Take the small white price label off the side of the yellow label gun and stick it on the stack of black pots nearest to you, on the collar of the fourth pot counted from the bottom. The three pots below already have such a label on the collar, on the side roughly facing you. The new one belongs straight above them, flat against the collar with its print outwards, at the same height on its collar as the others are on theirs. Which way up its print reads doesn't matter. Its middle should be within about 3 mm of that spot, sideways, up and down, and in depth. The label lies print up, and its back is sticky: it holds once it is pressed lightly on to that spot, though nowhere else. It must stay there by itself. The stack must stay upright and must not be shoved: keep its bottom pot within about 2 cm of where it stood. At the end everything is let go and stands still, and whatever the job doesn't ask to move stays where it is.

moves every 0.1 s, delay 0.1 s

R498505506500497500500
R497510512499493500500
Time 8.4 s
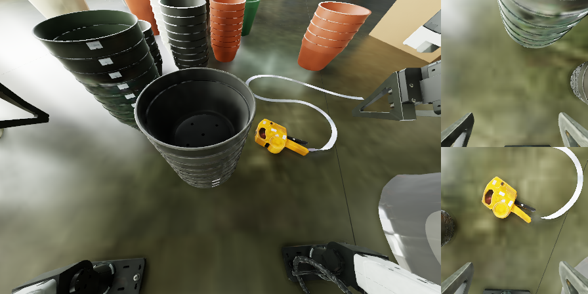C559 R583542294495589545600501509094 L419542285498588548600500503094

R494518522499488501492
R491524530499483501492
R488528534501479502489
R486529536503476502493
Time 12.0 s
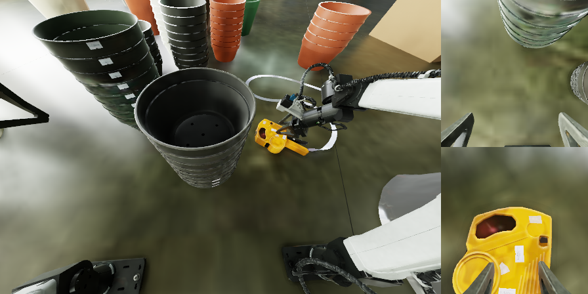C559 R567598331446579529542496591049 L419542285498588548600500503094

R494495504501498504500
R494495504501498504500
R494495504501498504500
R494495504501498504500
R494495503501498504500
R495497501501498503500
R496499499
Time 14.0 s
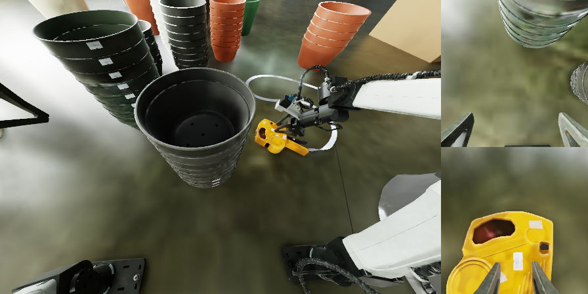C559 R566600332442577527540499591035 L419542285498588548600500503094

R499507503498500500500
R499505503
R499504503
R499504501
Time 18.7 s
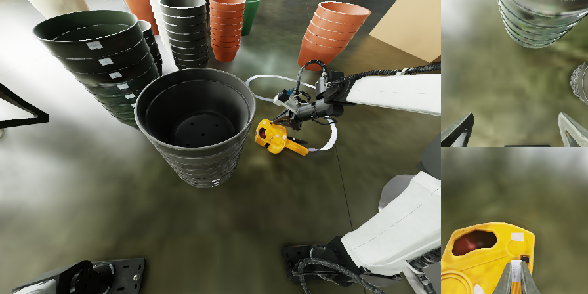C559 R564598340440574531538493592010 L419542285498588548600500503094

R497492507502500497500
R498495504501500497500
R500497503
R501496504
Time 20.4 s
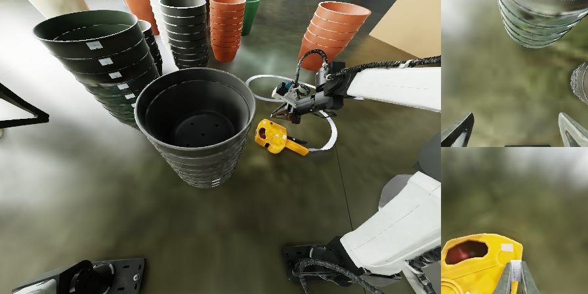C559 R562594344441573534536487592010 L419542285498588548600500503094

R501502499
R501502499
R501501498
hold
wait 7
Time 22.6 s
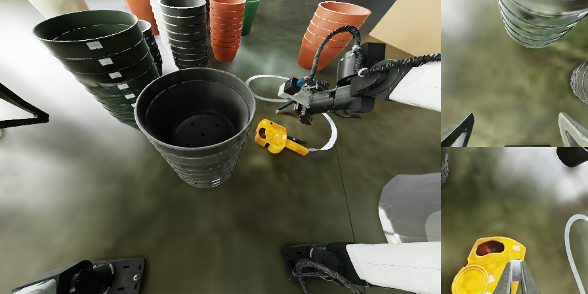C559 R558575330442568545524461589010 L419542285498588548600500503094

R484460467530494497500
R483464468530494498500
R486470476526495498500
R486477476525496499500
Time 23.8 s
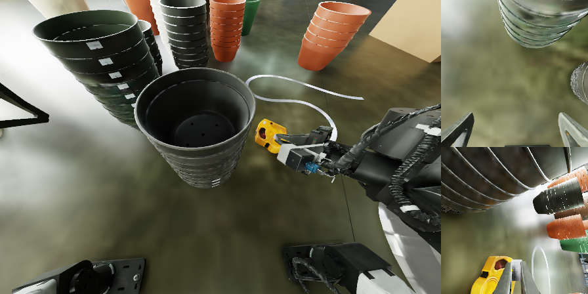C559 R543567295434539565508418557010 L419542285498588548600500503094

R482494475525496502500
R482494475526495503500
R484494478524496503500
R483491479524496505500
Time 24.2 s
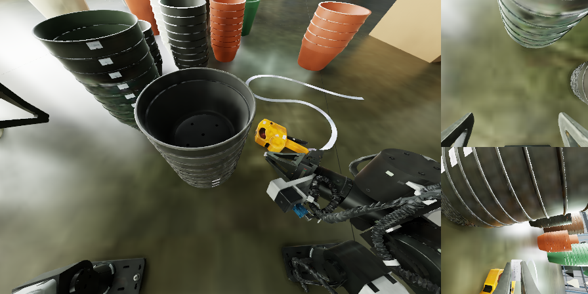C559 R536571284428528563503410544010 L419542285498588548600500503094

R480489477524495506500
R482489479522496506500
R481487479521495506500
R480484480522495507500
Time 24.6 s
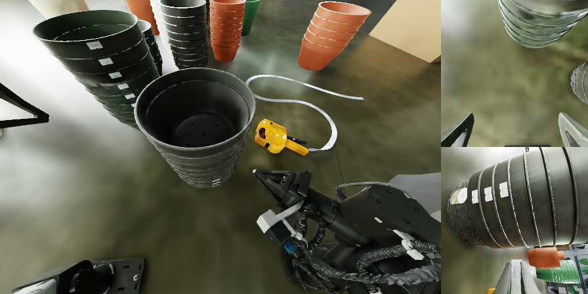C559 R528574273420518557500405530010 L419542285498588548600500503094

R480483479521495507500
R481481482519496506500
R483477487517498506500
R485477491515499506500
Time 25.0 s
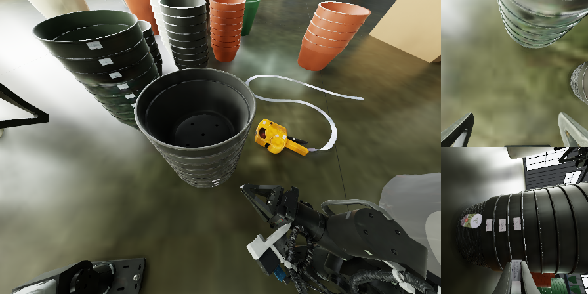C559 R520576264413513548496402519010 L419542285498588548600500503094

R491480496512501506500
R493479499511502506500
R494476499511502507500
R492477498510501507500
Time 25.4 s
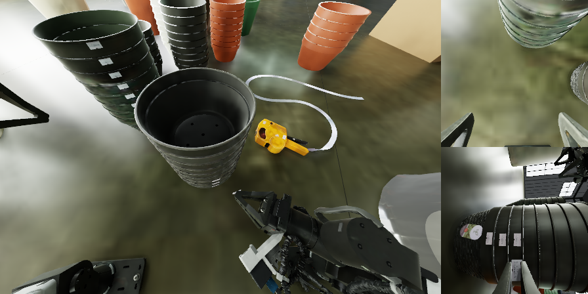C559 R516576261412513545492401512010 L419542285498588548600500503094

R493475499510501507500
R494472500509501508500
R494470500509501509500
R493467500509501509500
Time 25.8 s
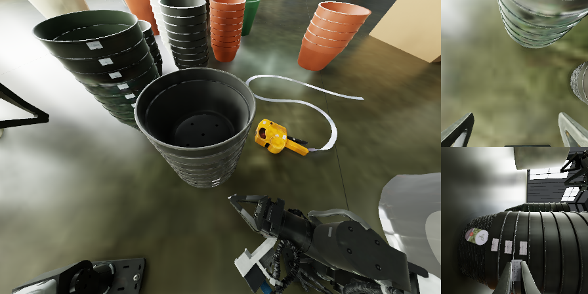C559 R513578259411516543487401510010 L419542285498588548600500503094

R491465500509501510500
R494464502509501511500
R496465503508502512500
R498465504507502512500
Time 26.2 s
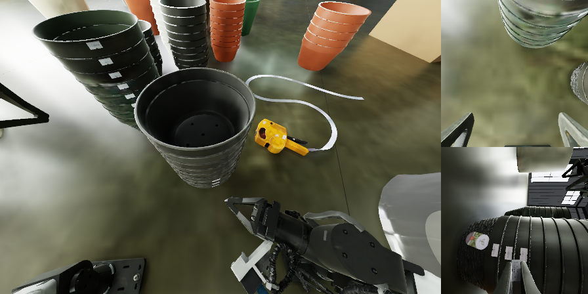C559 R511578258411517542485401508010 L419542285498588548600500503094

R499466504507502512500
R499467503506502512500
R498467503506502512500
R498467503506502512500
R498467503506502512500
R498467503506502512500
R498467503506502512500
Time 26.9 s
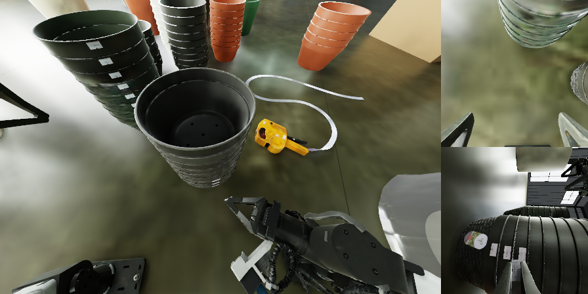C559 R511577258411516543485401507010 L419542285498588548600500503094

R499470503506502511500
R499472503505501510500
R499474502505501509500
R499474502505501509500
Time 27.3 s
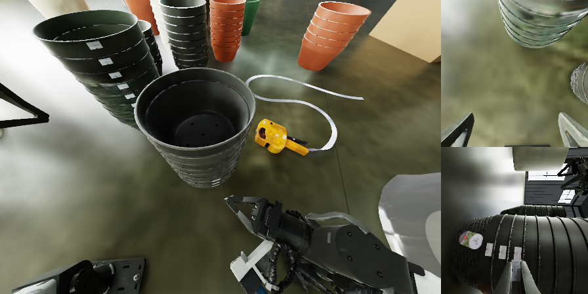C559 R511576258411514543487401506010 L419542285498588548600500503094

R499474502505501509500
R499475502504501509500
R499475502504501509500
R499475502504501509500
R499476502504501509500
R500476502504501509500
R500478502504501508500
R500480501504501507500
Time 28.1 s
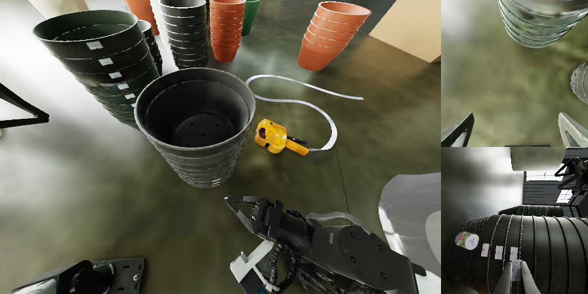C559 R511575259411513544488401505010 L419542285498588548600500503094

R500482502503501507500
R500482502503501507500
R500482501503501507500
R500482501503501507500
R500482501503501507500
R500482501503501507500
R500482501503501507500
R500482501503501507500
R499482501503501507500
R499482501503500507500
R500484501503500506500
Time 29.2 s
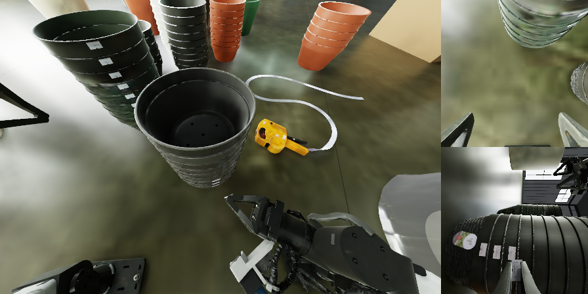C559 R511574259411511544490401504010 L419542285498588548600500503094

R500487501502500505500
R500488501502500505500
R500488500502500504500
R500488500502500504500
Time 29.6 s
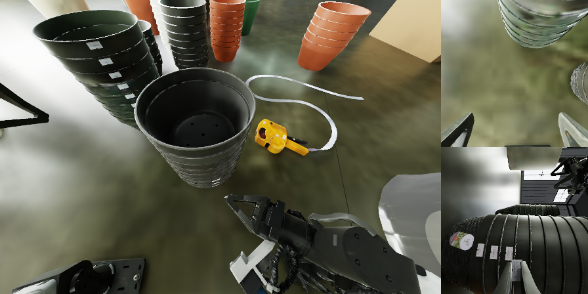C559 R511573259411510544491400504010 L419542285498588548600500503094

R500489501502500504500
R500490501501500504500
R500491501501500504500
R500490500501500504500
R497489503502501505500
R494487506502501506500
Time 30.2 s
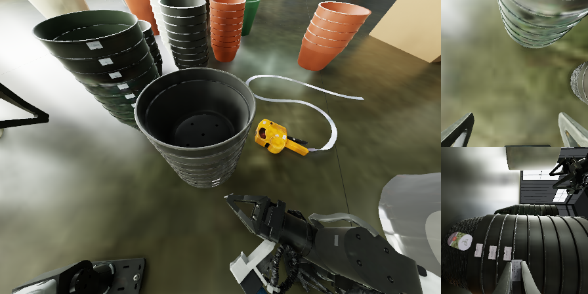C559 R511572259411509544491400503010 L419542285498588548600500503094

R491486510503502507500
R490485511504502508500
R493481510504502509500
R494477509505502510500
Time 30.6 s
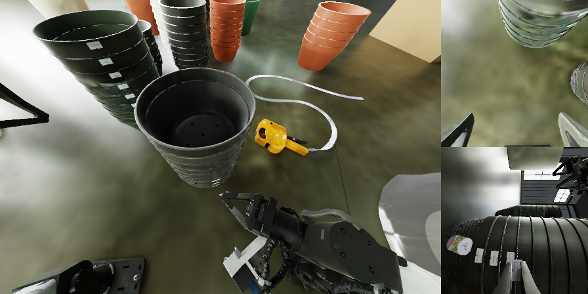C559 R508574260411510544490401504010 L419542285498588548600500503094

R496475509505502511500
R495479511505502510500
R497482509504502508500
R498484508504502508500
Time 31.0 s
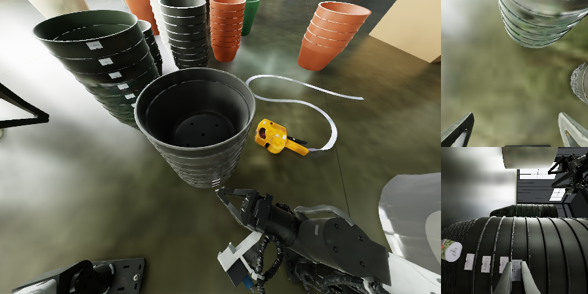C559 R506573263411506545494400502010 L419542285498588548600500503094

R498481507504502509500
R498485507503502507500
R499486506503502506500
R501486506503502506500
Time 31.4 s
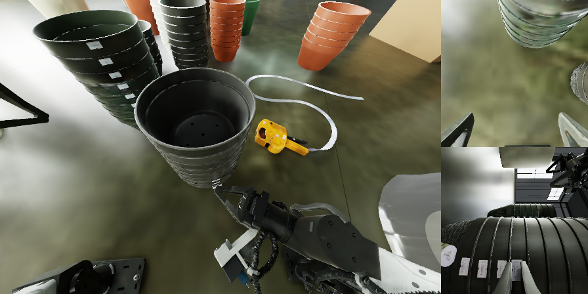C559 R504572264411503546497400501010 L419542285498588548600500503094

R502488505502502505500
R502491505502502504500
R502491504502502504500
R502491504502502504500
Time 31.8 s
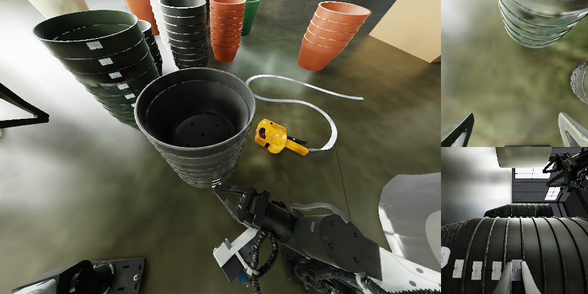C559 R504571264411501546499400500010 L419542285498588548600500503094

R502492504501502503500
R502493504501501503500
R502493504501501503500
R502494504501501503500
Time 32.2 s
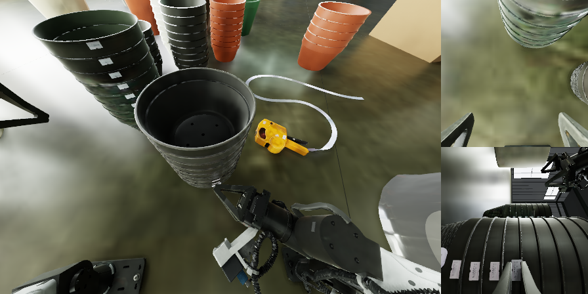C559 R504570264411500546499400499010 L419542285498588548600500503094

R502494503501501503500
R502494502501501503500
R502494502501501503500
R502494502501501503500
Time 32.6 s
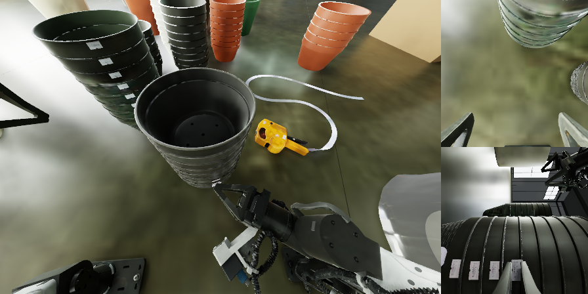C559 R504570264411500546499400499010 L419542285498588548600500503094

R502494502
R502494502
R502494502
R502495502
R502496502
R502496502
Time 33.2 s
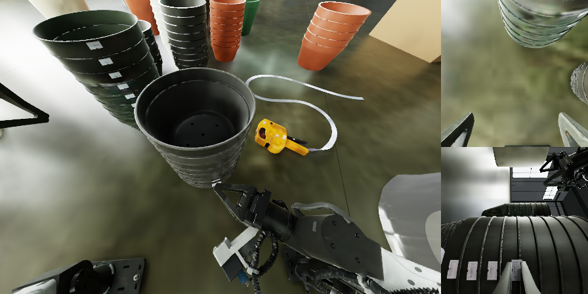C559 R504569264411499546500400499010 L419542285498588548600500503094

R502496502
R502497502
R501498502
hold
hold
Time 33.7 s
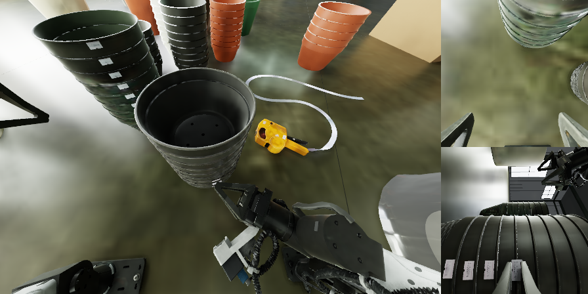C559 R504569265412498547501400498010 L419542285498588548600500503094

hold
R500501502
R500502503499501499500
R500503504
R499503504499501499500
R499503505
